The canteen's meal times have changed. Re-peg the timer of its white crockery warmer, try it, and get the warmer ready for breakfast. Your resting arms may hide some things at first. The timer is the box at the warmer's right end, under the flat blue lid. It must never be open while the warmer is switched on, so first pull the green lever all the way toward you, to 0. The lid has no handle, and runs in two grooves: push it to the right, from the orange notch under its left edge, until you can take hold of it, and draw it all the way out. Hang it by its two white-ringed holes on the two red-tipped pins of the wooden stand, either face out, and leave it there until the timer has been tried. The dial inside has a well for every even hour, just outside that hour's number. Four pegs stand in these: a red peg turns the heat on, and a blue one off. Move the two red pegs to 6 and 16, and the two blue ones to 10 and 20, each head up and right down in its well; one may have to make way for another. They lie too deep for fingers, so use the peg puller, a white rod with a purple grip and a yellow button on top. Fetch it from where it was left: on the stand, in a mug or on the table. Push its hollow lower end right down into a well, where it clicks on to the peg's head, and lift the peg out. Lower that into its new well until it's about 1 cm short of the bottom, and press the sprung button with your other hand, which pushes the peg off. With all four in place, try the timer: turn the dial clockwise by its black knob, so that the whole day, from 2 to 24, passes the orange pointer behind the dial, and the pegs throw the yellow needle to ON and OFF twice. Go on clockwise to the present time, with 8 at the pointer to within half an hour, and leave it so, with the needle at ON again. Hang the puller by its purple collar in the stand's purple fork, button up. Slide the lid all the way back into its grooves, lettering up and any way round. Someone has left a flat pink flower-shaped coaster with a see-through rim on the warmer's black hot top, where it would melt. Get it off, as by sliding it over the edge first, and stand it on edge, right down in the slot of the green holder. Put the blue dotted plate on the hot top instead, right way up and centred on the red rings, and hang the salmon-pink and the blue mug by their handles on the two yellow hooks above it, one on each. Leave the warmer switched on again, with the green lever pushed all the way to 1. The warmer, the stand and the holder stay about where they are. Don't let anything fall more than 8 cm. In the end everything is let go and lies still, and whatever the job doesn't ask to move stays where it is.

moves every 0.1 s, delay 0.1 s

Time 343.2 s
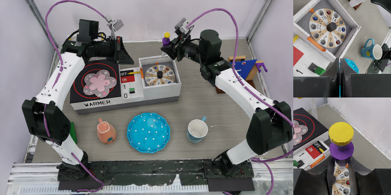C559 R512653402422508562561489578020 L482663392581548535558446439000

R501563485480501492490 L497459500517504492500
R501562487480501492490 L498459502517504492500
R501561488480501492490 L501459503517504492500
R502560489481501492490 L503459505517504492500
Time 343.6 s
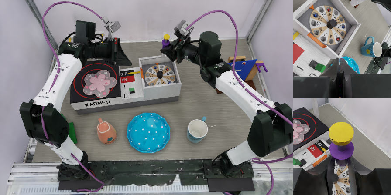C559 R512654401422508562561490579020 L479662391581547535558446439000

R503560490481502492490 L505460505517504493500
R502561490481501492490 L505460506517504493500
R502560491481501492490 L505460506517504493500
R502556492482501492490 L505459506517504492500
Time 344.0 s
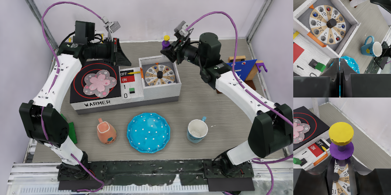C559 R512658400422511562561492579020 L479662390582547534557446438000

R502544494485501493490 L504461507516503493500
R502532496489501495490 L504465509516502494500
R501522498492500497490 L504472511513501495500
R501516499494500498490 L503482512510500497500
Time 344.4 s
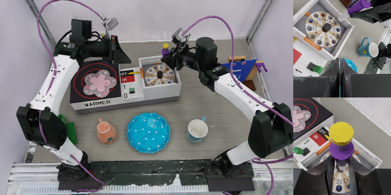C559 R513666398424521561562497578020 L480655390585540536552449432000

R500510500497500499490 L502491510506500498500
R500504500 L501497508503499499500
L500501506
R500496501 L500504504
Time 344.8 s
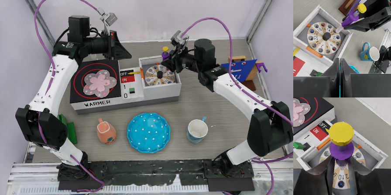C559 R513670398424525560562499578020 L481651391586535538551453428000

R499495501 L500505503
R499495501 L500506502
R499495501 L500506501
R499496501 L500506501
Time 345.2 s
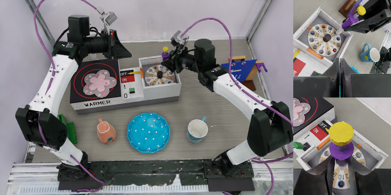C559 R513670398424525560562499578020 L481651392586535538551453428000

R499496501 L499506501
R499496501 L499506501
R500496501 L499505501
R500497501 L499504500
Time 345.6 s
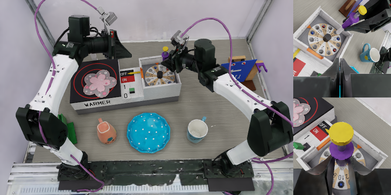C559 R513669398424524560562499578020 L481651392586535538551452428000

R500498501 L499503500
L499503500
L499503500
L499503500
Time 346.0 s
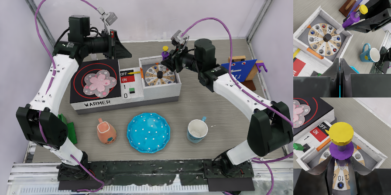C559 R513669398424523561562498578020 L481652392586535538551452429000

L499503500
L499503500
L500503500
L500502499
L500502499
L500502499
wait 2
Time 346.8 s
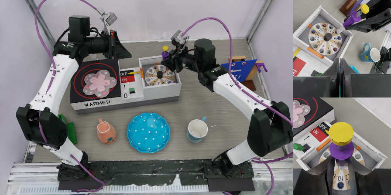C559 R513669398424523561562498578020 L480652392585536538552452429000

hold
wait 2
L514497501507501503540
L528494502513501507540
L539492504519502509535
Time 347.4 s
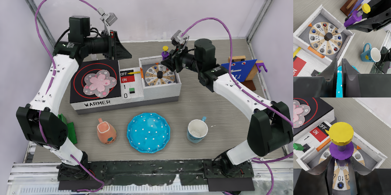C559 R513669398424523561562498578020 L482653392584538539553453430037

L547487505525503511500
L542483511527502510500
L534479515527500509500
L527476517526499506500
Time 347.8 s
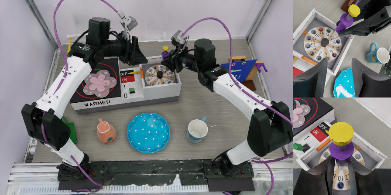C559 R513669398424523561562498578020 L496655390582541539553471420041

L517477515521499504500
L515477513519499502500
L515477512517500502500
L517476510516500501500
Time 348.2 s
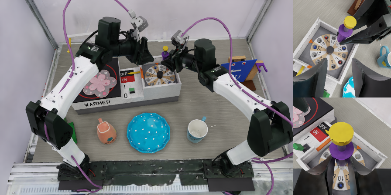C559 R513669398424523561562498578020 L500654392579541544555483418041

L517476508516501501500
L515477507515501500500
L513477507514501500500
L514476507514501499500
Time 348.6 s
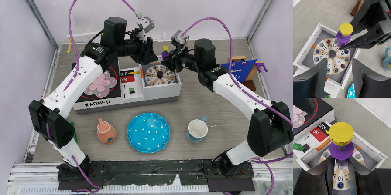C559 R513669398424523561562498578020 L504654392578541546554490417041

L514475507514501499500
L512476506512501498500
L509476506511501498500
L507477506510500497500
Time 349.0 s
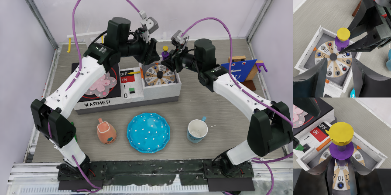C559 R513669398424523561562498578020 L506653393578541547554494416041

L506477505509500497500
L506478505509501497500
L507478504509501497500
L506480503508501497500
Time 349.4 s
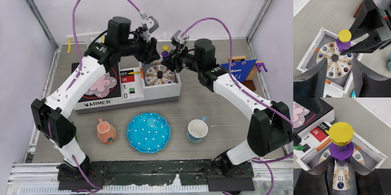C559 R513669398424523561562498578020 L506651394578539549554497416041

L504486502505501498500
L502493501
L500497501
hold
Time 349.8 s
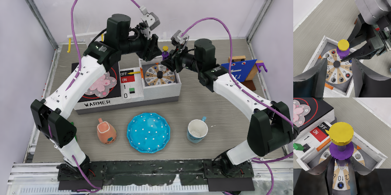C559 R513669398424523560562498579020 L508647394579535550553500415041

L499504500
L499505500
L499504500
L499503499
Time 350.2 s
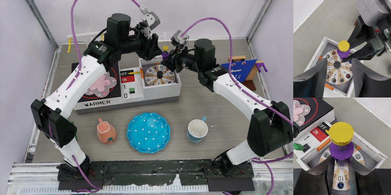C559 R513669398424523560562498579020 L508647395579535550553500415041

L499503499
L499503499
L499503499
L500503499
L507508501500501499500
L514513503
L514513503
L517513505501501499500
L516510506
L514506508502500498500
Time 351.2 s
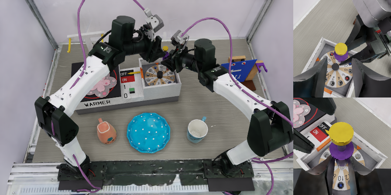C559 R513669398424523560562498579020 L512651395580535548551500414041

L511505507
L510503506
L510501506
L511500505501500498500
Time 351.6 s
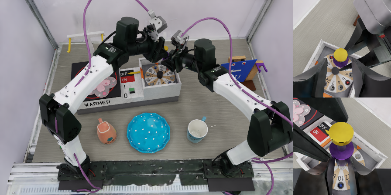C559 R513669398424523560562498579020 L514654397580535548551501414041

L511499506
L511496507
L509492504
L507490503502500498500
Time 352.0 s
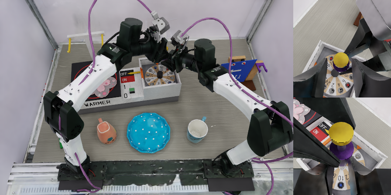C559 R513669398424524560562499579020 L516656399580536547551500414041

L505489501502500498500
L504490500
L503493499
L503495499
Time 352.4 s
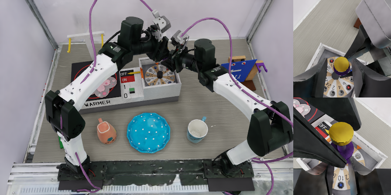C559 R513669398424524560562499579020 L517655399581535548551501414041

L502495499
L501495500
L500495501
L500496501
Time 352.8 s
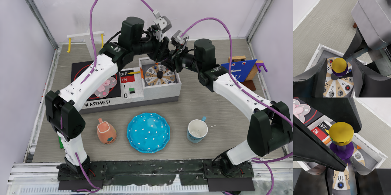C559 R513669398424524560562499579020 L518654399581535547550501414041

L500497501
hold
hold
L500499500500500499460
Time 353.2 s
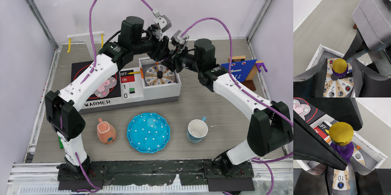C559 R513669398424524560562499579020 L518654399581534548551501414041

L500499500500500499460
L500500500500500499471
L501500499500501499479
L500500499500501499479
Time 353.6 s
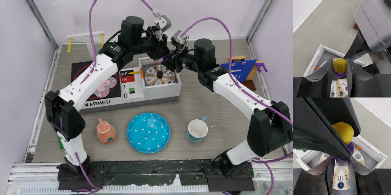C559 R513669398424524560562499579020 L518654399581534548551501414022

L500500500500501499479
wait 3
L501500498
L501500498
L501500498
L500500498
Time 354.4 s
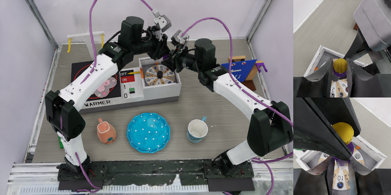C559 R513669398424524561562498578020 L518654399581533548551501414022

L500501498
L500500498
L501500498
L500501498
L500500498
hold
R499499499500499500517
R499499499500499500517
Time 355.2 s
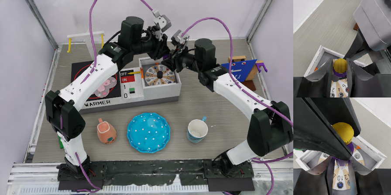C559 R513669398424524561562498578020 L518654399581533548551501414022

R499499499500499500516
hold
R500504498 L497501502
R500504498 L497501502501498502490
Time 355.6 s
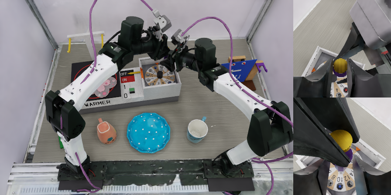C559 R513668398424522560562498579035 L519654398583533546549499413022

R500504499 L497501502
R501508499499500500500 L497501502
R501511499500500502500 L497501503
R501515500501500503500 L497500503
R501520499502500504500 L498499502
R502524499501501504500 L499499502
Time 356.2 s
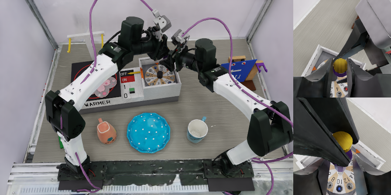C559 R512668399423519560561497579035 L518654399581534547550499414022

R503523500501501505500
R503516501501501504500 L500498500
R503516501501501504500 L500498500
R503518501500501504500 L500498500
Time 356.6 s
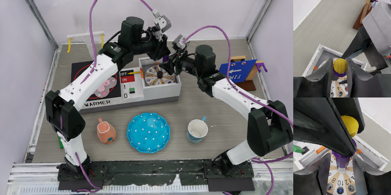C559 R512670398422513561561496579035 L518654399581534548551500414022

R504521501499501503500 L501498500
R504525501498501503500 L501498499
R504524502499501503500 L501498499
R504524501499502503500 L500498500
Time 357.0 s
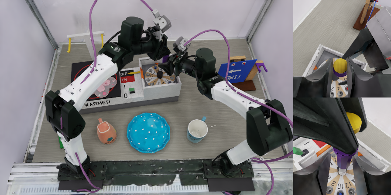C559 R511672398421509560560496580035 L518654399581534548551500414022

R505521501498502502500 L500498500
R505518501497502501500 L501498500
R505515501497502500500 L501498500
R505517501496502500500 L500498500
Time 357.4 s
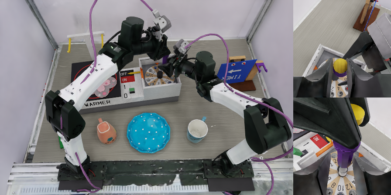C559 R511673398420506560560495580035 L518654399581534548551500414022

R506518501495502499500 L500498500
R506519501495502499500
R505518501495502499500 L501498500
R505515501496502499500 L501498500
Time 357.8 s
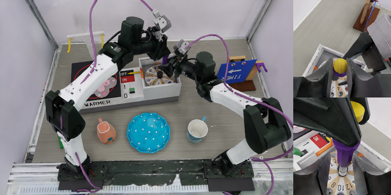C559 R511676398421508560560497580035 L518654399581534548551500414022

R503507501 L500498500
R502501501
R501498501
R501498501 L501498500
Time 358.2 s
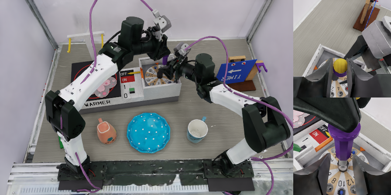C559 R512678398421509561561499579035 L518654399581534548551500414022

R501498501
R501498501
R501498500
hold
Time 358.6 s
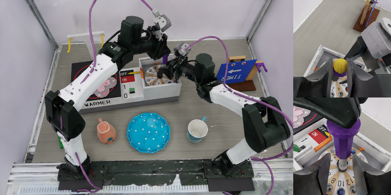C559 R512678398422509561561499579035 L518653399581534548551501414022

L500502499
L500502499
L500502500
R500498500501500500465
R500498500501499500465 L500502500
R500498500500499500477 L500502499
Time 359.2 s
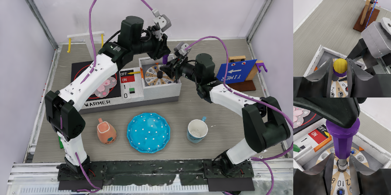C559 R512678398422509561562499579014 L518653399581534548551501414022

R500498499500499500487 L500502499
R500498499500499500487
R500498499500499500487
R499498499
R499499499 L500502500
R500499500
R499499500
R499498500
R499499500 L500502499
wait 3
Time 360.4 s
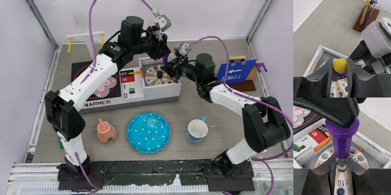C559 R512678398421510561561499579014 L518653399581534548551500414022

R499498500
R499497500
R499497500
R499497501
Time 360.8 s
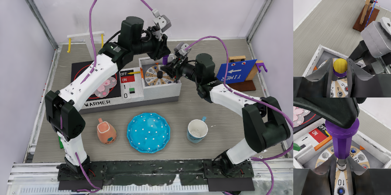C559 R512679398421510561561499579014 L518654399581534548551500414022

R499496501
R499496501
R500496501 L500499500500500500528
R499496501 L500499500500500500528
R500496501 L500499500500500500526
R500497501
